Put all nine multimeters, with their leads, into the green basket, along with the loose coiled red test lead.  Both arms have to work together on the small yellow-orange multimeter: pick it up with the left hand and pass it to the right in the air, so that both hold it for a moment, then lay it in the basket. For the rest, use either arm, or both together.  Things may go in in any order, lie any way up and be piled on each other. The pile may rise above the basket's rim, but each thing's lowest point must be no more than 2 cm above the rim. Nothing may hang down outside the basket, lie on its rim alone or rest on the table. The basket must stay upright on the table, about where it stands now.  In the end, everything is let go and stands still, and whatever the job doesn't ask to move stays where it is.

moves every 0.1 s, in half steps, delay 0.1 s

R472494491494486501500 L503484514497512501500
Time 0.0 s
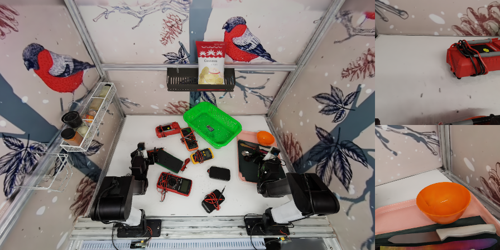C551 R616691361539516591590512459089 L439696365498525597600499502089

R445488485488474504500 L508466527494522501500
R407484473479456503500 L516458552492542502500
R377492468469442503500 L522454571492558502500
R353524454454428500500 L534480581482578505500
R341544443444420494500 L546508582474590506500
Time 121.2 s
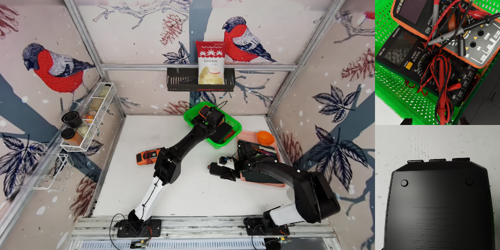C551 R546706335433574507512502599069 L527681394509573568597509477036

R504496493 L451460484511522491500
R498466511502504501490 L426456481513536485500
R492438523503506502490 L405444484518546481500
R479402556507516504490 L389442478520556477500
R468382580507524504490 L390444474523566477500
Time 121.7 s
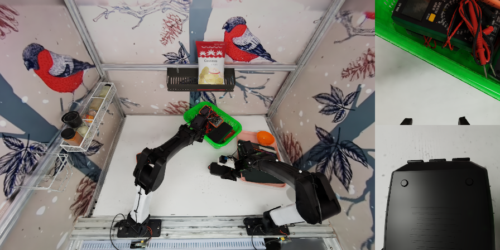C551 R546701337434575506514504599069 L505687383520579558592505462036

R458386605504536505490 L393456469522574479500
R453400620499544504490 L395468466522580481500
R451432636494550506490 L396480461521582483500
R454452647494554506490 L395490456520584485500
R453466659497556505490 L393498447519586486500
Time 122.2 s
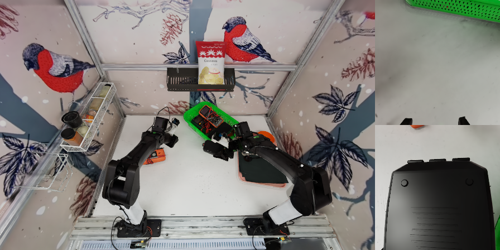C551 R535681360435573522535503594069 L474688376545577546575496434036

R452468671503558507490 L392508439518588488500
R451474679509558508490 L392524434515588488500
R452478685510558509490 L393538437512588489500
R454486686512556511490 L412542445513580487500
R456490687515556510490 L429540445513572487500
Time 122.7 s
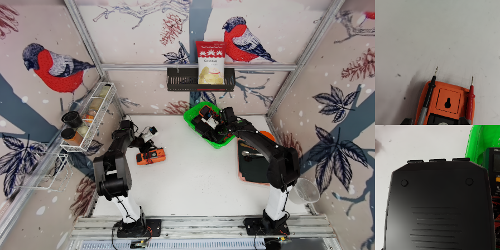C551 R524681392444572540562505578069 L445696369562574524543493410036

R465496660513550509490 L467530456513556487500
R473500636512544508490 L491526467513542487500
R485502594508534506490 L510510482512528489500
R493500570508528503490 L511498495511516491500
R501496542506520502490 L509490501509508490500
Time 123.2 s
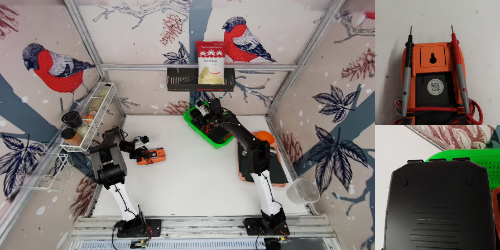C551 R518684416452569554578504563069 L440703363568572510520494402036

R503488528508514503490 L509490504508504491500
R504486519508510503490 L508490506507502490500
R501484520511508502490 L508490506506502492500
R501482520511506502490 L507492504506502492500
R501482520511506502490 L502494504503500495500
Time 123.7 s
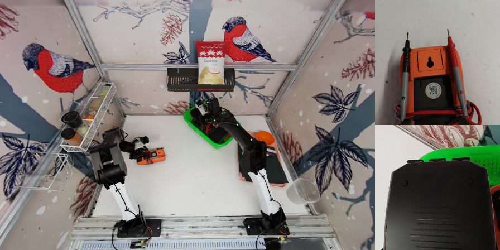C551 R518685417455570555580504560069 L441702364570570511518497402036

R499482519509504504490
R498482518509502504490
R497484515508502503490
R498488511506500502490
R498496506
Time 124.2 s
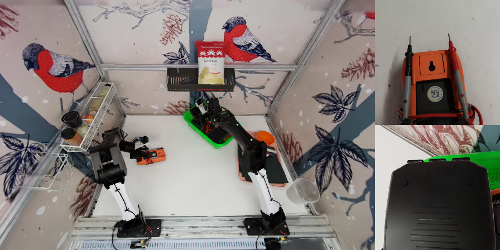C551 R518682419455567559581503558069 L441702364572569511518497402036

R499504502
R500506500
R501504498
hold
hold
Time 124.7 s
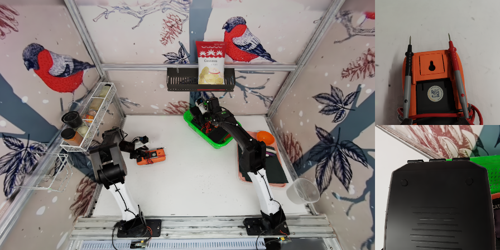C551 R518683420455567559581503558069 L441702364572569511518497402036

hold
R498522513503500502490 L500502500500500500540
R494542527507500504490 L500502500500500500540
R499556531503500502490 L500502500500500500534
R505566525 L500502500500500500514
R509562516494500498490 L499508497499490502507
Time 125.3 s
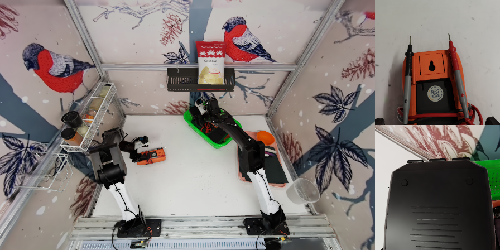C551 R517689422455566560581502558069 L441702364572569511518497402088

R511550512 L498514496498482506500
R512528511 L507526497498480506500
R510516509 L513522509504484508500
R508512506 L509508518509490508500
R505514503 L504498519510494509500
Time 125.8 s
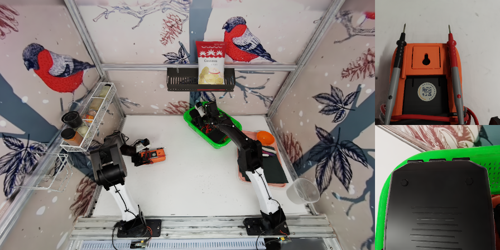C551 R517693424455566560582503558069 L442708362571569514527492404088

R506516502 L503490514510498507500
R506516502 L502488508508498506500
R507516500 L510500507508500506500
R504512501 L517512507506500506500
R503508499 L522522507506502506500
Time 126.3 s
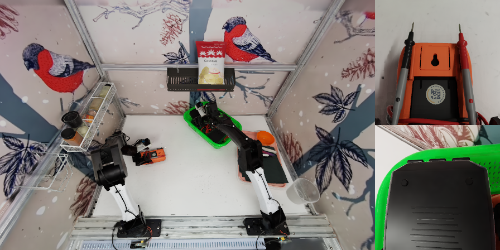C551 R518695424455567559581503558069 L442709363570570517529494404088

L521528512506500506500
L518532512507500504500
L518534512505500503500
L517536514
L520540513
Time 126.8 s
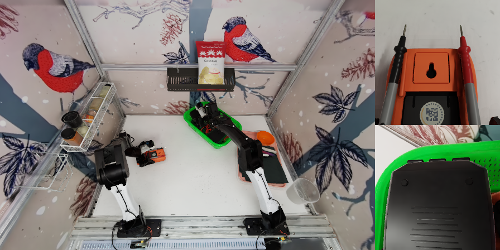C551 R518695424455567559581503558069 L446713365569570518528497404088

L516536508
L509528504
L505518503
R498496499 L504516501
R498496499 L504516501
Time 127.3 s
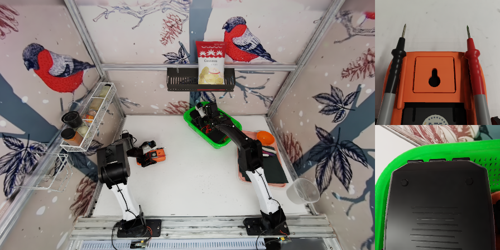C551 R518695424455567559581503558069 L448716365569570518529496404088

R500496500 L504518501
L504516501
L506516499
L506516499
L506516499
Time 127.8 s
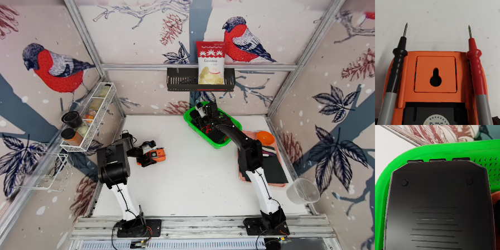C551 R518695424455567559581503558069 L448716365569570518530496405088

L506516499
L506516499
L506516499
L503510499499502509500
L503502499495502514500
L503510499495502521500
L504516498494504527500
L506512499495504521500
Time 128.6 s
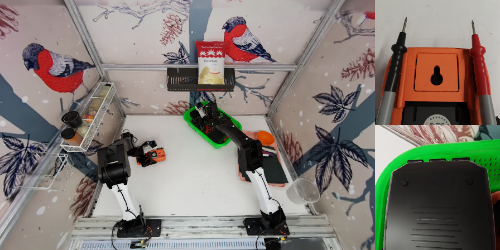C551 R518695424455567559581503558069 L447717365563576517530496405088

L507506500498504513500
L509502501499504504500
L510500500
L510500500
L510500500
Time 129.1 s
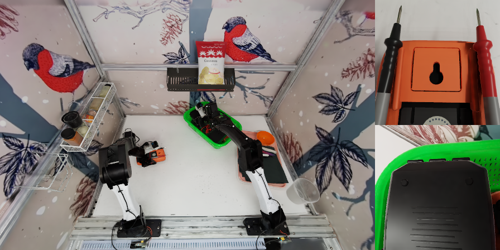C551 R518695424455567559581503558069 L447718365559579516530496405088

L510500500
L510500500
L510500500
L510500500
L510500500
L510500500
L510500500
R500496500498500499514 L510500500502504501460
R500498500498500499511 L510500500502504501460
R500500500500500500510 L509500501502504501460
R502524497495500497500 L509500501502504501460
R504534493492500494500 L509500501502504501460
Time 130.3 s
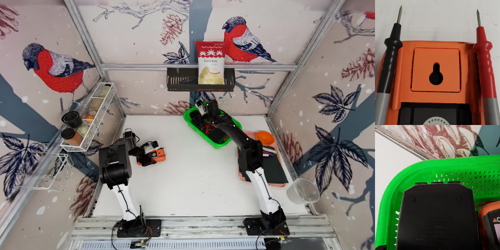C551 R518691425454565561581503559079 L447718365559579515531495405080

R503528495493500496500 L509500501
R503526495493500496500 L509500501
R503526495493500496500 L509500501
R510510485495500497500 L509500501
R516494477 L509500501
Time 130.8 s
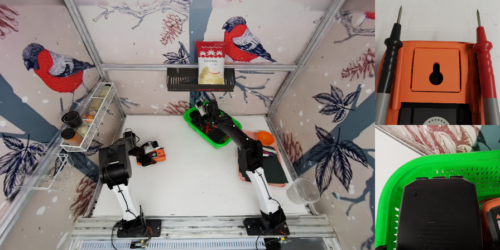C551 R518695423455568558581503559079 L447718365559579515531496405080

R524466468 L509478501
R529420464 L509456501
R541390446505500503500 L509428501
R551360435509500504500 L506402502
R565354421509504504500 L498406506
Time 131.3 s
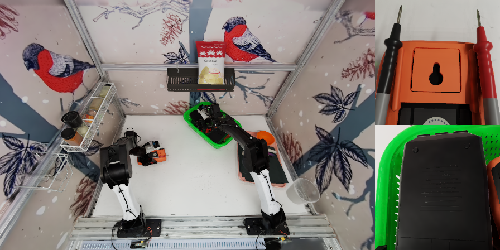C551 R524692414458572555581504558079 L449717364559580511528493404080

R572360411511508505500 L492414509508498498490
R586394391504514501500 L494432506510498500490
R593424380499522497500 L493444503508498498490
R602442374498528496500 L491446506508498498490
R609450371495532497500 L490444508511498498490
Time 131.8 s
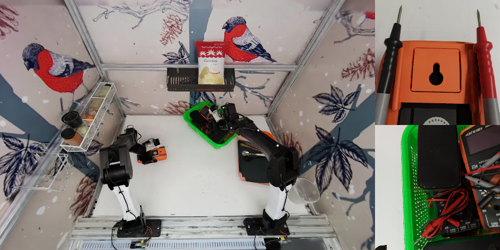C551 R540676392463574556585503553079 L449712364559580510528492404080

R615456370495536497500 L504418512511496498490
R616462368493538496500 L513400516511496495490
R615474365491538496500 L543400519507492493490
R616484364489538495500 L568412521502490489490
R611494372488536497500 L613428526498486484490
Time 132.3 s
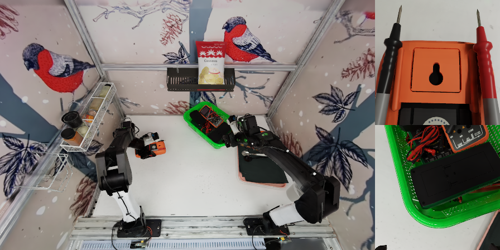C551 R562671365478578558594501535079 L452696368557580518529501404080

R602500378486534495500 L642436536496482481490
R579506404488528497500 L661436551500476478490
R563512424489524498500 L667432567507470478490
R541526458493518500500 L665428580513466477490
R527536482496512499500 L663426588517462478490
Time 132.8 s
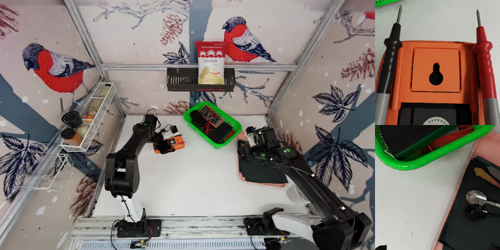C551 R577674347489584554598500520079 L487686371563576518536493407080

R513524495499508502500 L661426597519460479490
R508506503503506502500 L661432604519460479490
R503490509508506503500 L667446610519460479490
R502488508508506503500 L668460609518458481490
R503490507508506503500 L667466606518458481490
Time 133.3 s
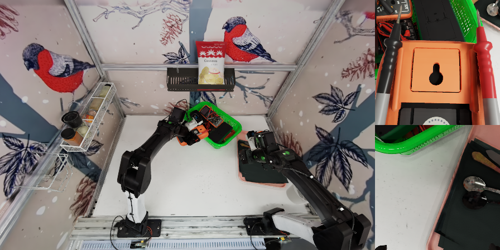C551 R578677346490585552598500518079 L521677381565570531548494413080

R503490507508504503500 L669460607521458480490
R501490506508504503500 L659460605525460478490
R502492501506502502500 L645462600525462478490
R503492499 L604478582520466482490
R503494499 L574488572517470485490
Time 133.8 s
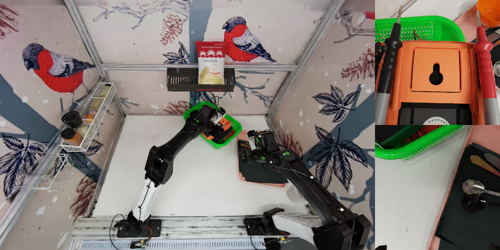C551 R578676347490583554599501517079 L549673391565563543558496419080

L536496553512476489490
L516492547513480492490
L505488542513484492490
L509482540517486490490
L512480539517488490490
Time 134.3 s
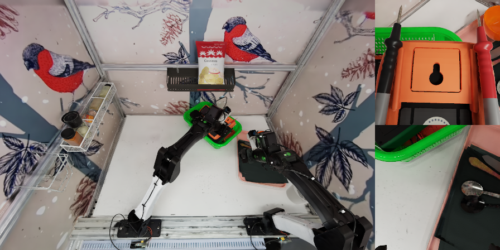C551 R579676347490583555599501516079 L552675392561564546563496422080

L512480539517490490490
L513478538518492488490
L516478533516494487490
L515474527515496488490
L514474519512498489490
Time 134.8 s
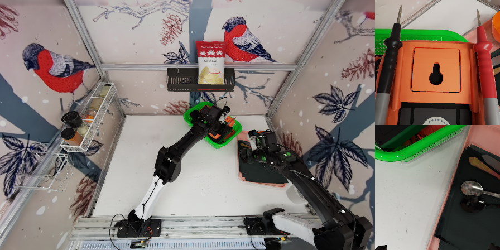C551 R579676347490583555599501516079 L553675395560561552566498425080

L510480514510500492490
L507484507506502494490
L505490503
L502496501
hold
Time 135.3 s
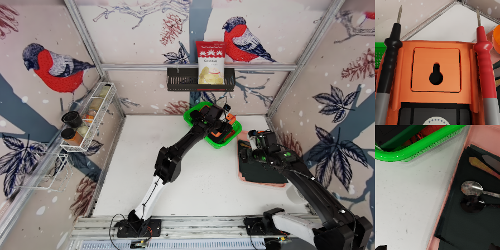C551 R579676347490583555599501516079 L554673397562557554567498425080

hold
hold
L499496497
hold
hold
